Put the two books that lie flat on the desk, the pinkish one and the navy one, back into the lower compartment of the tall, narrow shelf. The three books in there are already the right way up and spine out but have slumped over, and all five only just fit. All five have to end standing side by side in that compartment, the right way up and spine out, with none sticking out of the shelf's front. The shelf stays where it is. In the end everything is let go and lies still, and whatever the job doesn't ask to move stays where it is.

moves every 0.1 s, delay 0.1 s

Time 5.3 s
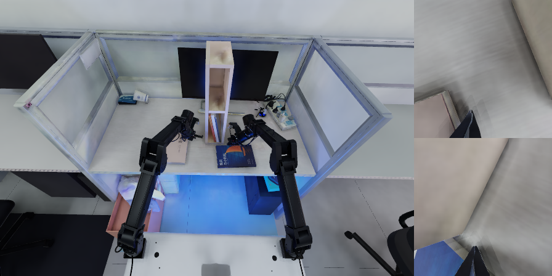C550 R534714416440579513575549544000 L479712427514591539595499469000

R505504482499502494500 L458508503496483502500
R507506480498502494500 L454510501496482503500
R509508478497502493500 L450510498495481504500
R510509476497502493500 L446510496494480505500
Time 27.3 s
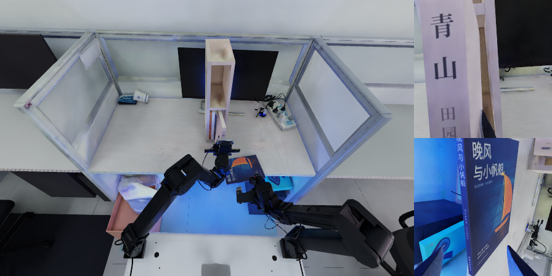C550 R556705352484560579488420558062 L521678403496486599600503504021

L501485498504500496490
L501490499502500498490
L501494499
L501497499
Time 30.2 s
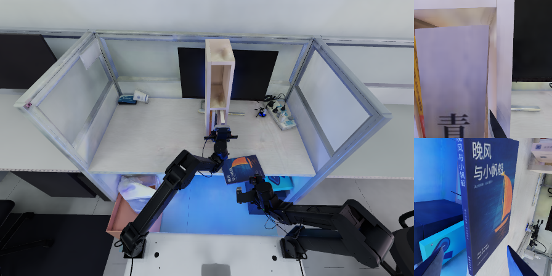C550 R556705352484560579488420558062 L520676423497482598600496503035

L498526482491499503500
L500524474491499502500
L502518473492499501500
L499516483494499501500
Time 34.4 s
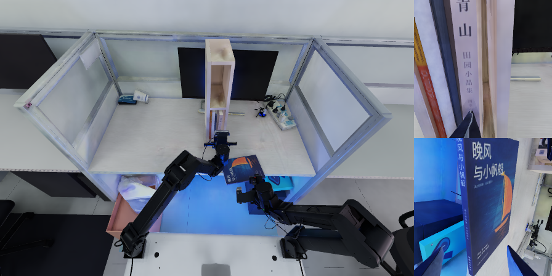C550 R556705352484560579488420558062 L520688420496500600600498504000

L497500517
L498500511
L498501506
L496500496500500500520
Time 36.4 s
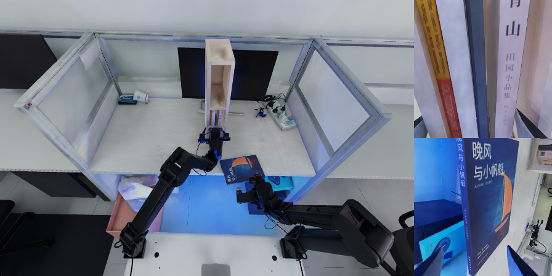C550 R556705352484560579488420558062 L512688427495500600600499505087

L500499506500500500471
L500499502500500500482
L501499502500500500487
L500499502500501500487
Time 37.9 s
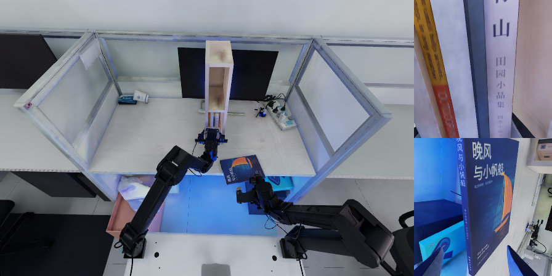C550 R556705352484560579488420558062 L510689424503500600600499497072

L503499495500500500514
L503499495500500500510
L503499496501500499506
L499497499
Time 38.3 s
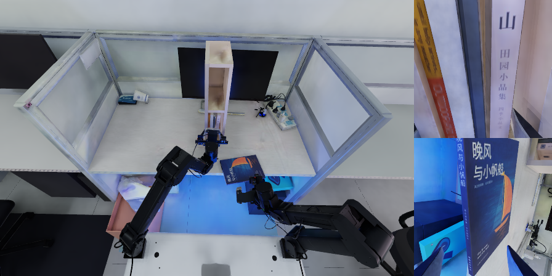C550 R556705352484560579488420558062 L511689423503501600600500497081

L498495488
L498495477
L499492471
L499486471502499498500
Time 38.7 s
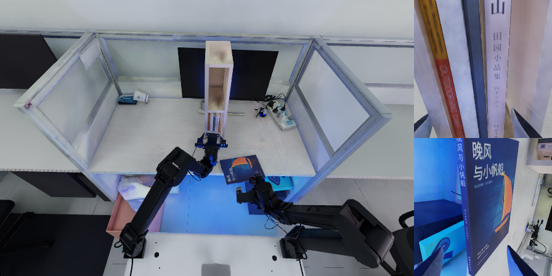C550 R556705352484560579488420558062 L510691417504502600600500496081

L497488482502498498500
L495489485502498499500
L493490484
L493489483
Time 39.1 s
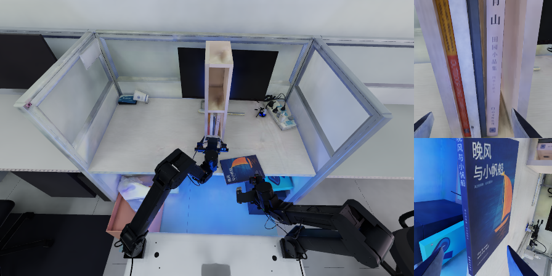C550 R556705352484560579488420558062 L510690409504502600600500496081

L494488487502499498500
L493489491
L492490493
L493491493
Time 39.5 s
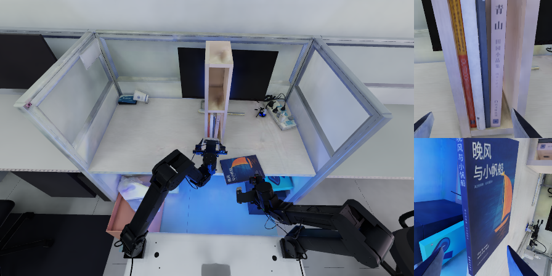C550 R556705352484560579488420558062 L508688405504502600600500496081

L494491493
L494491493
L495491493
L496492496
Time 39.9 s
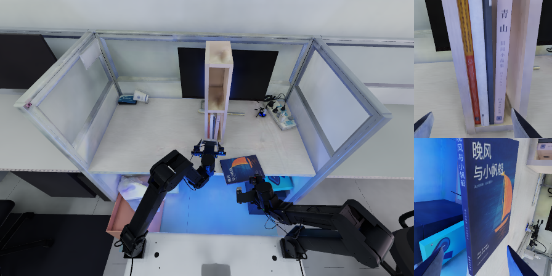C550 R556705352484560579488420558062 L506687402504502600600500496081

L498493498
L498494499
L498494499
L498494499
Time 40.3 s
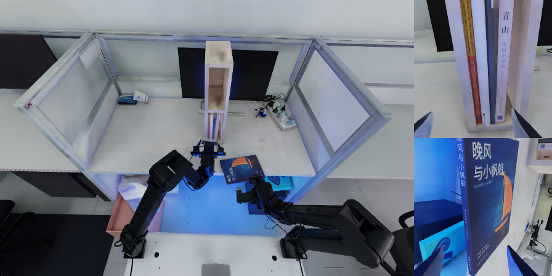C550 R556705352484560579488420558062 L506686402503501600600500497081

L499495500
L499498500
hold
hold
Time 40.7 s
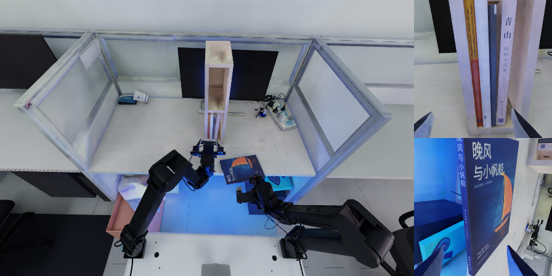C550 R556705352484560579488420558062 L505685402502500600600499498081

R497506510507503500500 L488497496500505501500
R494511520514507499500 L475496493499510501500
R492509527518509499500 L468493493500514500500
R491501531521509501500 L469493493500515500500
R492499530515507502500 L472494492499516500500
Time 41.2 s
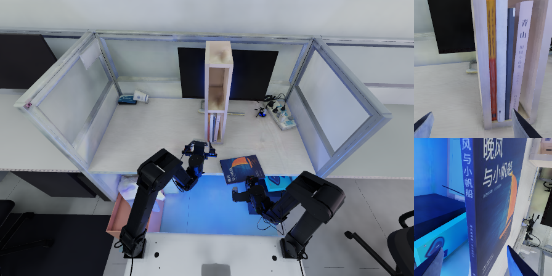C550 R555712358492550586488414549062 L495684399513502599599500487081

R494499526509505501500 L474495491499516500500
R496502523504503500500 L473495491499516500500
R499507519502503498500 L472496490499515501500
R500507510501502499471 L472495490499516501505
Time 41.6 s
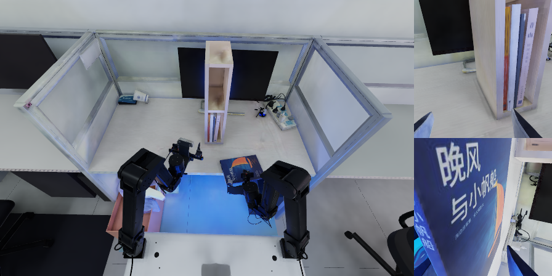C550 R552713367496541591491409541062 L483681396531504595595500469081

R500506502500501499471 L473496490499516501505
R502497500500501500474 L473498489498516501500
R501489502501501500488 L472500488497516502500
R501484503501501500486 L472500488497516502500
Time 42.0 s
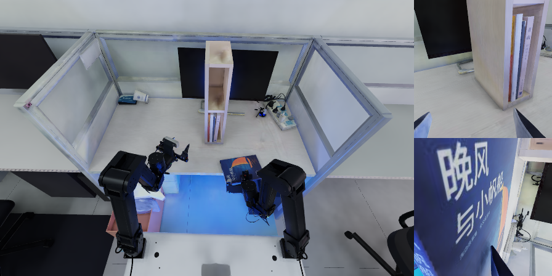C550 R551714369497541591491409541029 L470678393546504589589500454085

R501482503501501500490 L473500488497517502500
R501482503500501500487 L486503491497512501500
R501485502499501499491 L498504495498506500500
R501486502499500499485 L504504497499503500500
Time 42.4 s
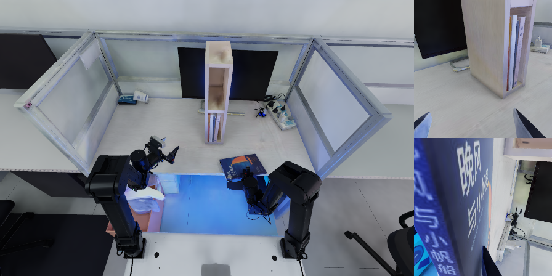C550 R551707370497540592492408540015 L461677390558506581581500441085

R501486502499500499486 L501503499
R500476505503502504487 L501503499
R500466508506504509488 L501503499
R499461510509505512490 L500503499
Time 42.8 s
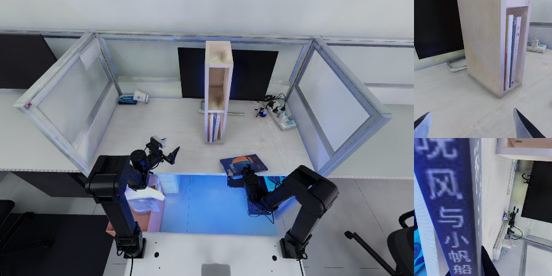C550 R551702371497540591493409540012 L462677389560506580580500440085

R495464512509506516490 L500502500
R493470511506508519490
R491473511505509522490
R490474511505510523490
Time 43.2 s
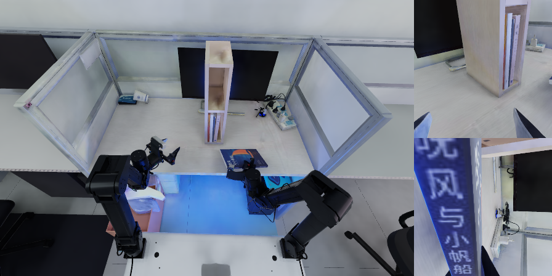C550 R550691374497534594512407534012 L462678389560506580580499440085

R489476511504510523490
R489475511504510523490
R489476510505510524490
R489478509505510524490
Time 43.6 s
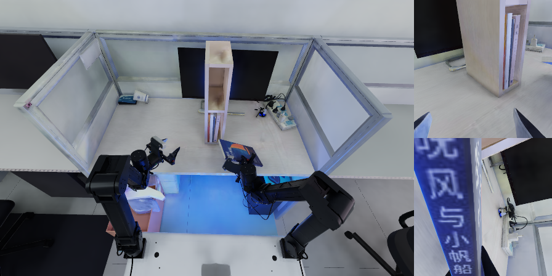C550 R545685377498532595539413530012 L462678389560506580580499440085

R488480509505509524490
R487482509505509523490
R487485508504509523490
R486486508505508524490
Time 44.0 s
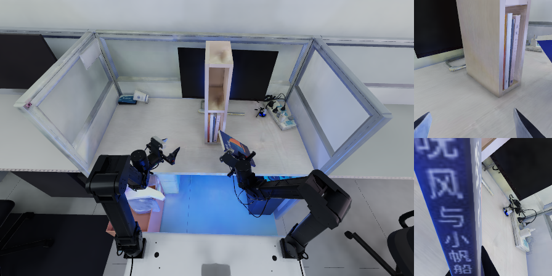C550 R540681380499529596563426523012 L462678389560506580580499440085

R486488507505508524490
R485489507506508525490
R484489507506508525490
R483490507507507525490
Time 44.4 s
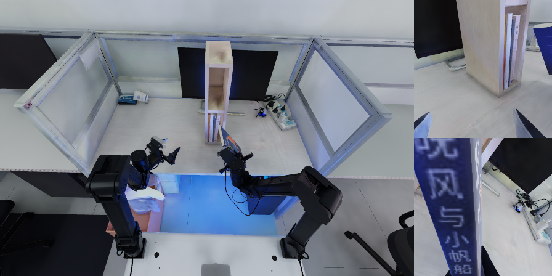C550 R534681381500527596581444516012 L462678389560506580580499440085

R483492506507507526490
R483492506507507526490
R484492506507506524490
R487491505507506521490
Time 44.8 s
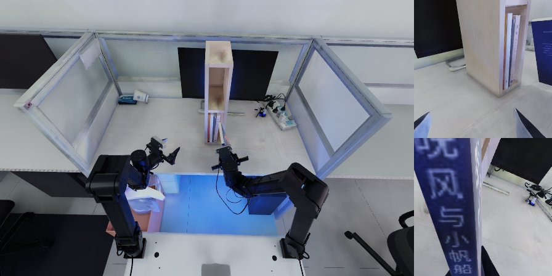C550 R528682383499524597594467509012 L462678389560506580580499440085

R490491504506505518490
R494489503505504513490
R495490503505504511490
R494491504505504512490
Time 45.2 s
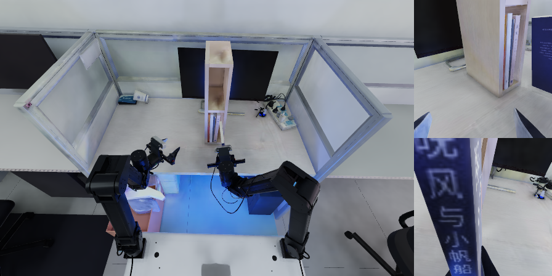C550 R524683384499521598598482504012 L462678389560506580580499440085

R492492503504504513490
R492491503504504513490
R493490503505504512490
R497491503504503508490
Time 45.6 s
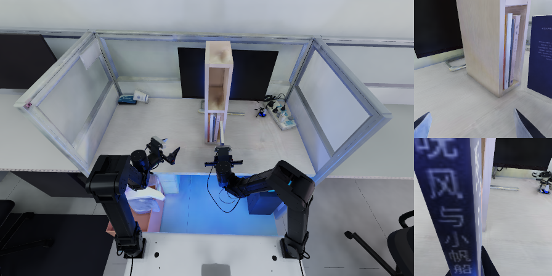C550 R522683384500519598600493501012 L462678389560506580580499440085

R499490502503502505490
R500490502503502504490
R500490502503502503490
R500490502503502503490
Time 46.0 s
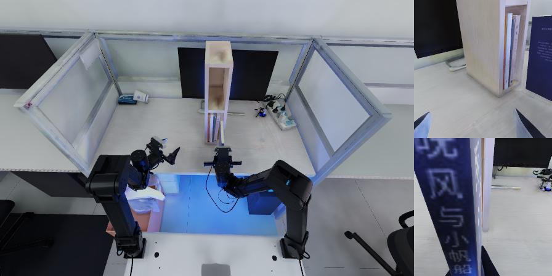C550 R521684384500519598600496501012 L462678389560506580580499440085

R500490502503502503490
R500492501503501503490
R500494500
R500497500
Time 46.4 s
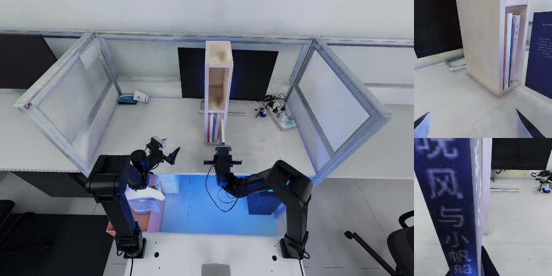C550 R521682385501517599600498499012 L462678389560506580580499440085

hold
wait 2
R499502506504500499490
R499504513507500499490
R499504517506500499490
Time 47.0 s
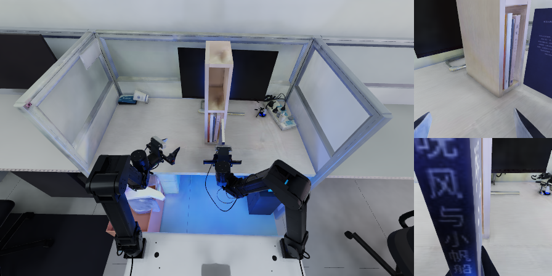C550 R521681386501513599600499499012 L462678389560506580580499440085

R499501517504500500490
R497498516503499500490
R497500515
R497502515
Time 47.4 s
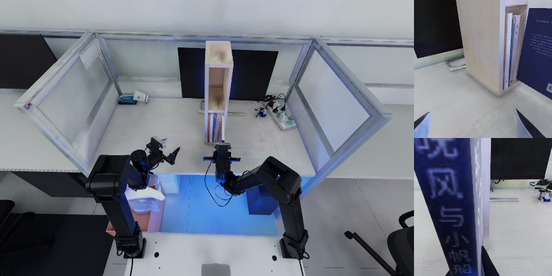C550 R521682392503508600600499497012 L462678389560506580580499440085

R498502516
R498503517498498499490
R498504518498498499490
R498504523497498499490
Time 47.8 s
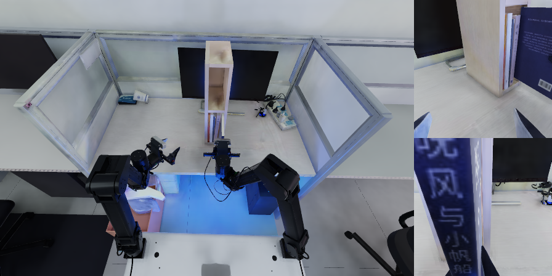C550 R521681397503508600600499497012 L462678389560506580580499440085

R498505526496498499490
R498505529495498499490
R498505529495498500490
R497507527496498500490
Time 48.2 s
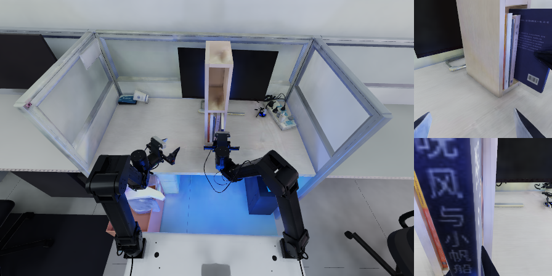C550 R521681407503511599600499497012 L462678389560506580580499440085

R497508524496498500490
R497510518497498499490
R498511514498498499490
R498509508499498499514
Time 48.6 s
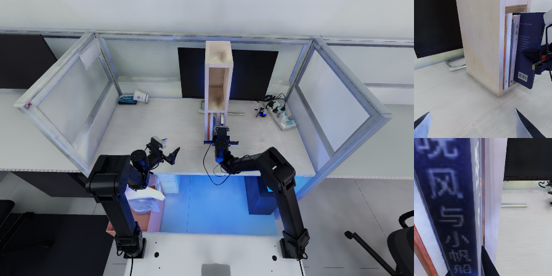C550 R521683415503514599600499497012 L462678389560506580580499440085

R497506504499498500511
R497502502499498500509
R498507500498498499500
R498509491499498498500
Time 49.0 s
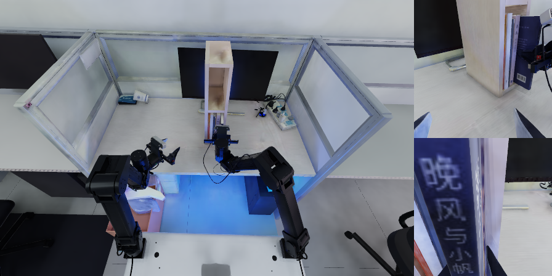C550 R521683417503513599600500497022 L462678389560506580580499440085

R498510482500498498500
R498507478501498498500
R498501481502499499500
R500500485502500500500
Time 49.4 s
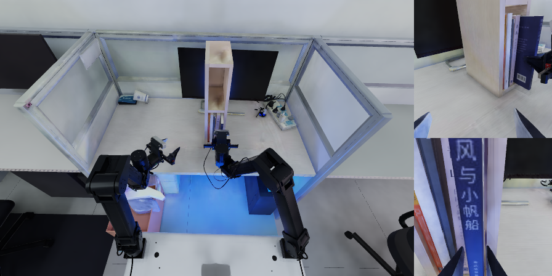C550 R521685411501512599600499499022 L462678389560506580580499440085

R501502491
R500503492501500499500
R501503492
R500503491
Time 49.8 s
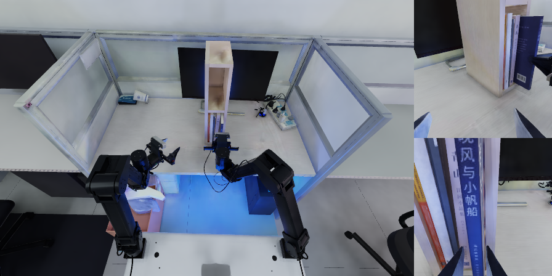C550 R521684407501509600600500499022 L462678389560506580580499440085

R500503491
R500503491500500499500
R499504491
R500504495
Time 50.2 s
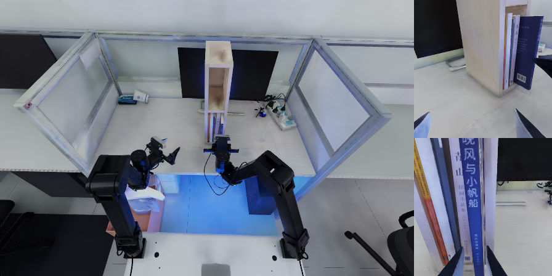C550 R521684404502507600600501498022 L462678389560506580580499440085

R500504498
R501504499
R501504499
R501504499
R501504499
R500503499
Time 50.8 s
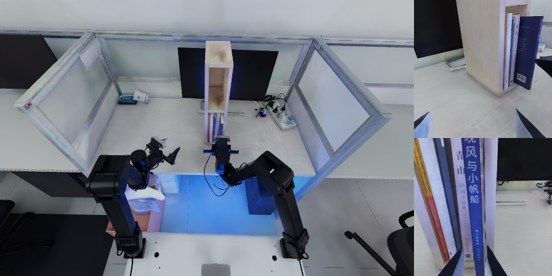C550 R521684403501507600600500498022 L462678389560506580580499440085

R500502500
hold
hold
hold
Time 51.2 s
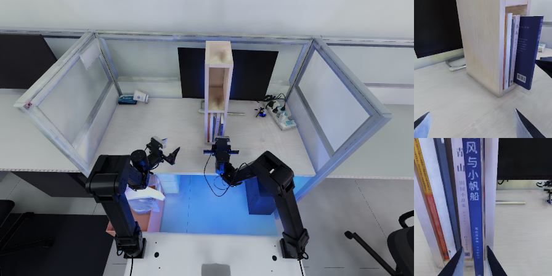C550 R521685403502508600600499499022 L462678389560506580580499440085

hold
R500501500502500499489
R500501500503499500489
R501502501503499500482
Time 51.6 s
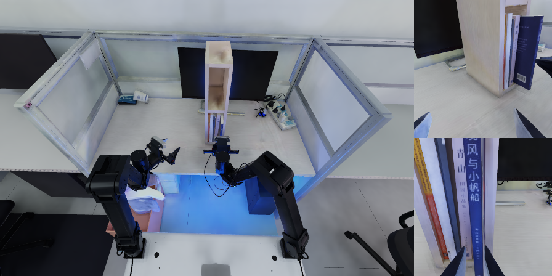C550 R521685403501507600600499499016 L462678389560506580580499440085

R500504501503500500487
R500503505
R500503509
R500500516
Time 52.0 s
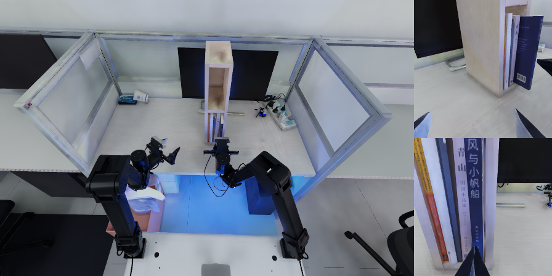C550 R521685404501504600600499499000 L462678389560506580580499440085

R500502520
R499503523
R500504524
R500504523
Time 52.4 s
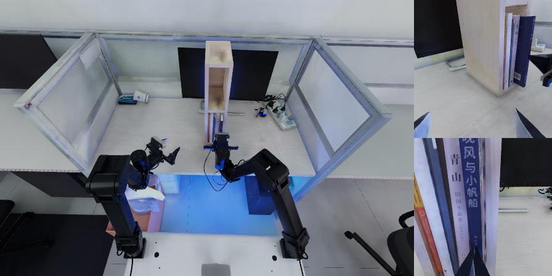C550 R521684411502503600600500498000 L462678389560506580580499440085

R500505522
R499505519
R500505516
R500504509
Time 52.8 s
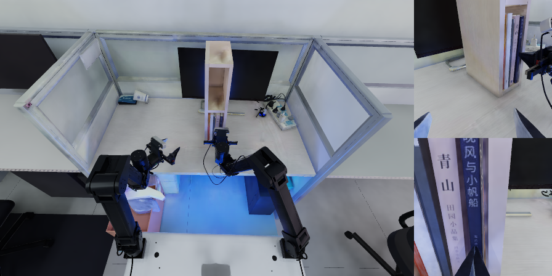C550 R521685419502503600600500498000 L462678389560506580580499440085

R500504504
R497505492
R494505482
R485502484
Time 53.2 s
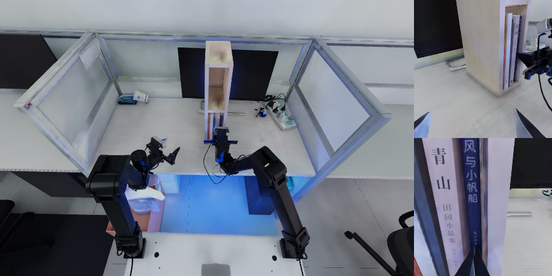C550 R521686419502505600600499499000 L462678389560506580580499440085

R475495491
R473494499
R474502501
R485506506
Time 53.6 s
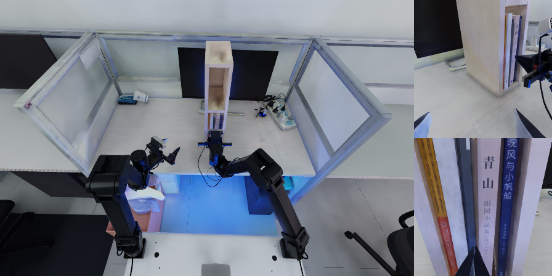C550 R512684416501503600600500499000 L462678389560506580580499440085

R493505510
R499504512
R501504513
R500504508
